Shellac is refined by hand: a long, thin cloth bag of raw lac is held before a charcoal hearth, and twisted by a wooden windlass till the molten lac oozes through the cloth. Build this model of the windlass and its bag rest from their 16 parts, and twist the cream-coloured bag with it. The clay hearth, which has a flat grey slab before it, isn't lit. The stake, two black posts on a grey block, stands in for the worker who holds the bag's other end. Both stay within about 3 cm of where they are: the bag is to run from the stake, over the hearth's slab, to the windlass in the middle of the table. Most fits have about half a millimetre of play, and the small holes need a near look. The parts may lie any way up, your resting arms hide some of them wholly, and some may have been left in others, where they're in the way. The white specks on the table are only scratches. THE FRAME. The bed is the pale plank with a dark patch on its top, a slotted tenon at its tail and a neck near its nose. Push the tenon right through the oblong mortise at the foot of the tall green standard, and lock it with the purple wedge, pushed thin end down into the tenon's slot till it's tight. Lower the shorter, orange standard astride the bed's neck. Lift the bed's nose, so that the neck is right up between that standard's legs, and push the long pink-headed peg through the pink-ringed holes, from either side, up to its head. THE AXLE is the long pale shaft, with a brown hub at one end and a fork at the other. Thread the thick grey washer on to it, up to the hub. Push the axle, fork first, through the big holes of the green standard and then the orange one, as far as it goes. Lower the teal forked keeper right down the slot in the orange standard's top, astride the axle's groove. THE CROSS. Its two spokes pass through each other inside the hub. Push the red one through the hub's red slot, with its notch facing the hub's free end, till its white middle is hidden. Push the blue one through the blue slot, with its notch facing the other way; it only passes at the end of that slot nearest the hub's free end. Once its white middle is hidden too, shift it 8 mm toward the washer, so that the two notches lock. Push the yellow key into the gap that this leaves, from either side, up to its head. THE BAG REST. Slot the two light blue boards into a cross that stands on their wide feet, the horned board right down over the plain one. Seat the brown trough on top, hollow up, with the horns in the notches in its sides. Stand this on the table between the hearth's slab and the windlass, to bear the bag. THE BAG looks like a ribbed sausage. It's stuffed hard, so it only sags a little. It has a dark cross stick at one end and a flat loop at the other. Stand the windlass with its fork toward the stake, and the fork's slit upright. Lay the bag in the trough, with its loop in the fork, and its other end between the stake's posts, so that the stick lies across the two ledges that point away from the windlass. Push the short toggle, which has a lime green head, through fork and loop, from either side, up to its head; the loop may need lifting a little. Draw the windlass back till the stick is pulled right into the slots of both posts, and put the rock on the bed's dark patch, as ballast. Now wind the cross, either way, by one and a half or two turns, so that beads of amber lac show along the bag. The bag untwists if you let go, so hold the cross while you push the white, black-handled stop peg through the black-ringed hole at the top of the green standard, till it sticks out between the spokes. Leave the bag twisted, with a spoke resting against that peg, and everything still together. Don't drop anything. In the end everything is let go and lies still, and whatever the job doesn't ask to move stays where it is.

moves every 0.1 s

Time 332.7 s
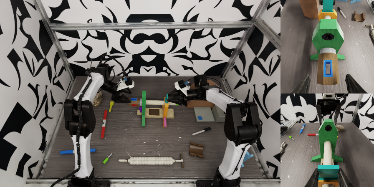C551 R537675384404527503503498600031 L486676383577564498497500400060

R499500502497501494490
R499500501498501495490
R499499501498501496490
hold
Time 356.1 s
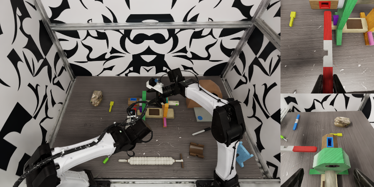C551 R509674383414551503503500600084 L490687340504577564600499496016

R490514508
R489516507
R488517507
R489516507
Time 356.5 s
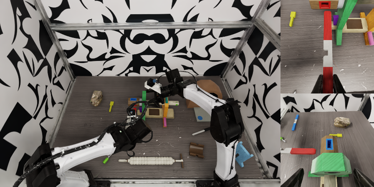C551 R506676384414551503504500600084 L490687340504577564600499496016

R491514507
R494512507
R495510507
R496510507
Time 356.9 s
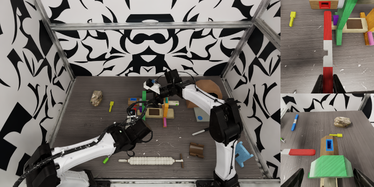C551 R506676384414551503504500600084 L490687340504577564600499496016

R496510506
R496510506
R496508505
R497503504
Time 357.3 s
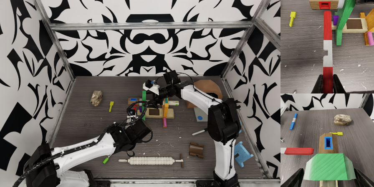C551 R505680385415552503504502600084 L490687340504577564600498496016

R498498503
R499495502
R500497501
hold
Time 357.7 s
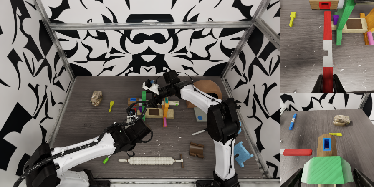C551 R504679385414552504505500600084 L490687340504577564600498496016

R501499500501500501466
R501499500501500501466
R501500499500500501481
R501500500500500500487
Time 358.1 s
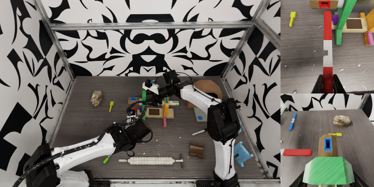C551 R504679385414551504504500600064 L490687340504577564600498496016

R501500500500500500487
R501500499500500500487
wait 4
L498500501
L495501503501500500490
L493501505502501501490
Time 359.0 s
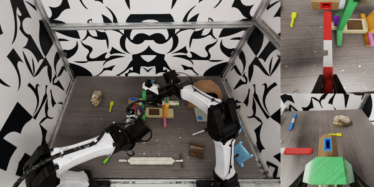C551 R504679385414551504504500600064 L489686341504576564600498496016

L493503505503501501490
L494505504
L497505502
L499503502
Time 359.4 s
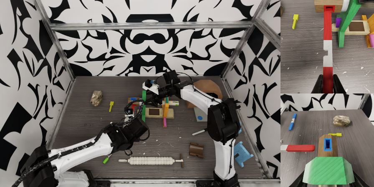C551 R504679385414551504505500600064 L488687342504575566600499496016

L500503501
L499503500
L499504500
L499503500
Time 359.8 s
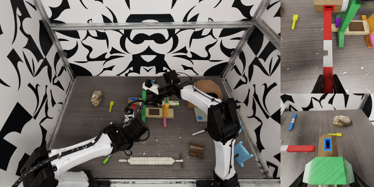C551 R504679385414551504505500600064 L488687342504575566600499495016

hold
hold
hold
hold
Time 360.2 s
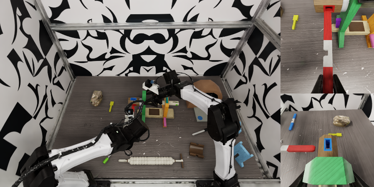C551 R504679385414551504505500600064 L488687342504575566600499495016

hold
L501501501
L502501502500501500490
L502501502
L502501502
L501502502
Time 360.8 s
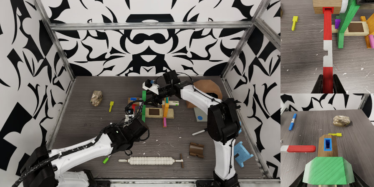C551 R504679385414551504505500600064 L488687343504574567600499495016

L501502502
L501502502
L501503502
L501503502
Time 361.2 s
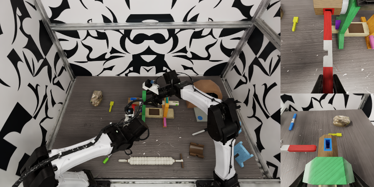C551 R504679385414551504505500600064 L488687343504574567600499495016

L502503502
L502503501
L502503501
L502503501
L503503502
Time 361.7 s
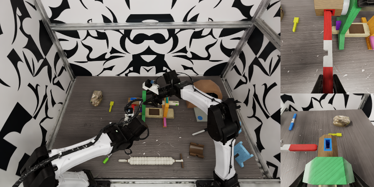C551 R504679385414551504505500600064 L487687344504574567600499495016

L503503502
L503502502
L504500501
L504500501
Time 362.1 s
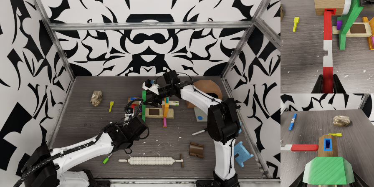C551 R504679385414551504505500600064 L487687344503574567600500495016

L504500501
L504500501
L504499503
L504498504
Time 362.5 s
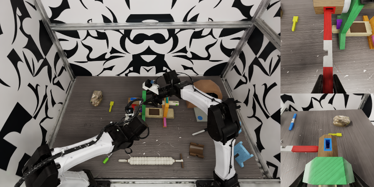C551 R504679385414551504505500600064 L487688345503575566600500495016

L503497507
L504495509
L504494511
L505493513
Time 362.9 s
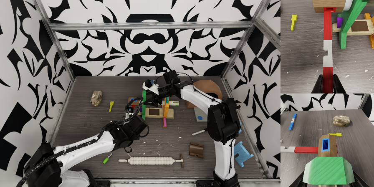C551 R504679385414551504505500600064 L487690345503577564600501494016

L505491512503500498490
L505489510504500497490
L505488509504499496490
L505488509504499496490
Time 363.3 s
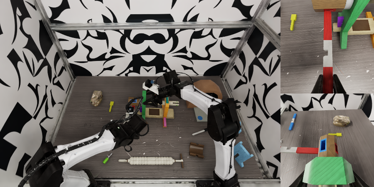C551 R504679385414551504505500600064 L487691346503577563600502493016

L505488509504499496490
L505488508505499497490
L505488508505499497490
L505488508505499497490
L505489508505499497490
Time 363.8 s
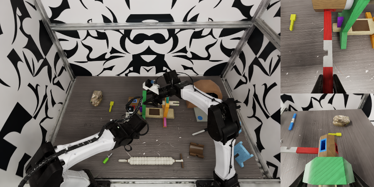C551 R505679385414551504505500600064 L487690346504578563600501493016

L504489507505499497490
L504490507504499498490
L504490507504499498490
L503490507504499498490
R498500499 L502492506504499498490
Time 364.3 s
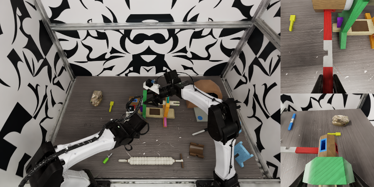C551 R505679386414551505506500600064 L488690347504577563600500493016

R497500498 L502492505504499498490
R497500498 L502493505504499498490
R497500499 L502493505504499498490
R497500498 L502493505504499498490
R498500498 L502493505504499498490
R498500499 L502493505504499498490
R498500498 L501493505504499498490
R498500498 L501494505504499498490
R498500499 L501494504503499498490
R498500498 L501494504503499499490
R498499498 L501494504503499499490
R498499498 L501495504503499499490
R498499498 L501495504503499499490
R498499499 L501495503503499499490
R498499499 L501495503
R498499498 L501495503
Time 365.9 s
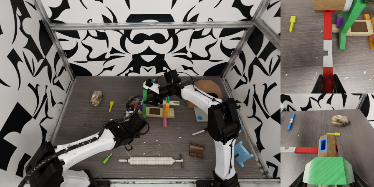C551 R505679387414551506506499600064 L488689347504577564600500493016

R498500498 L501496503
R499501498 L501497503
R499501498 L501497503
R499501498 L501498503
R499501498 L502498503
R499501498 L502498502
R499501498 L502498502
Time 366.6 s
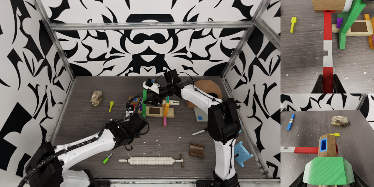C551 R505678387414551506506498600064 L488689347504576565600501494016

R500502498 L502498502
R500502498 L502498502
R500502498 L502498502
R500502498 L502499499
R500502498 L503499496500501499490
R500502498 L503499496
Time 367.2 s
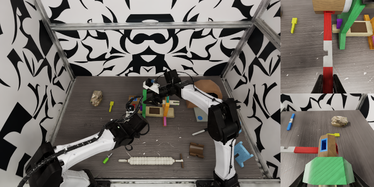C551 R505678387414551506506498600064 L488688347503575566600501494016

R500502498 L502500493
R500502498 L501503491
R500502498 L500505488498501501490
R500502498 L499507489497501501490
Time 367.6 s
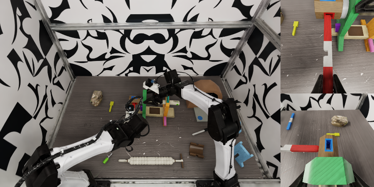C551 R505679387415552506506498600064 L489683347505571571600498495016

L498513490495502502490
L497525486489503505490
R503500507 L493549473479507511490
R507499513501505500490 L491563467473509515490
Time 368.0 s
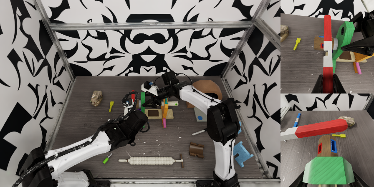C551 R503679382414551500500500600064 L491671354506555583599488501016

R508499514501505500490 L491567464471510515490
R507499513501505500490 L491566464471511515490
R505499511501505500490 L490561464472511514490
R505499511501504500490 L492548466475510511490
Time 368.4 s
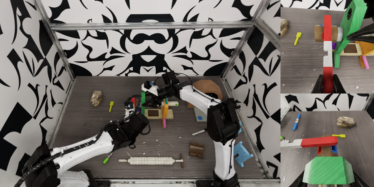C551 R503679383414551500501501600064 L490680351504563578600495500016

R504500510501504500490 L494536471479508508490
R504500509501503499490 L495528475482507507490
R504500508502503499490 L495525477484506506490
R503500508502503499490 L494524478484506506490
R503500508502503499490 L495523479485506506490
R503500508502503499490 L494523479485506506490
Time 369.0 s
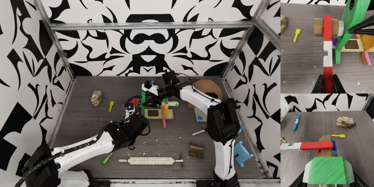C551 R503679383414550500501501600064 L490681350504565576600495499016

R503500507501503499490 L494523479485506506490
R503499507 L494523479486506506490
R503500507 L494523479486506506490
R503500506 L494523480487505507490
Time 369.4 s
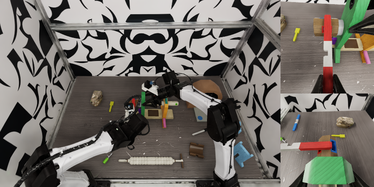C551 R503679383414550501501501600064 L489682350505566575600495498016

R502500506 L493523482487504507490
R502500506 L493521485489503507490
R502500505 L493516489492502506490
R502500504 L494510493496501505490
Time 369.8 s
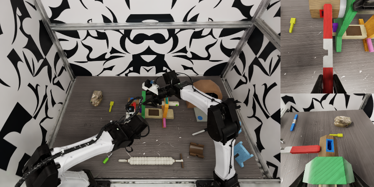C551 R504679385414551504505501600064 L488689343505578563600499492016

L495502500501499503490
R495500493501496500490 L500483515511496498490
R492500490501495500490 L509467526518495493490
R492500489501495501490 L510466527518495493490
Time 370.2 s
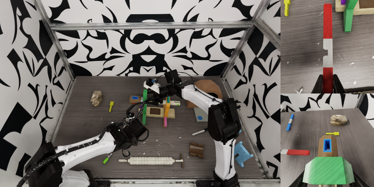C551 R506679387415551507508501600064 L486696338502584554599505489016

R493500490501495501490 L509467527518495493490
R494500492501496501490 L508471525517495494490
R495500493500496501490 L505479520513496496490
R495500493500496501490 L503486514510496498490
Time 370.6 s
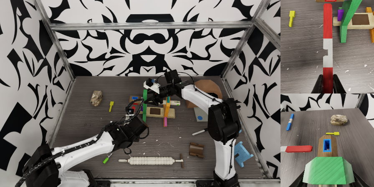C551 R506679387415552507508500600064 L487690343504578562600501492016

R496500493500496501490 L502491510506497499490
R496500493500496501490 L501495506504498499490
R496500494500497501490 L500499503
R496500495
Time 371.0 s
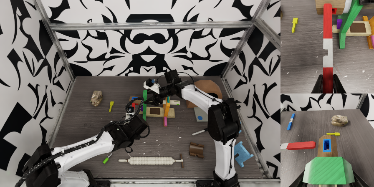C551 R506679387414551506506499600064 L488687345504574567600500494016

R497500495 L499503499
R497500496 L499504498
R498501497 L498504498
R499500498 L499504498
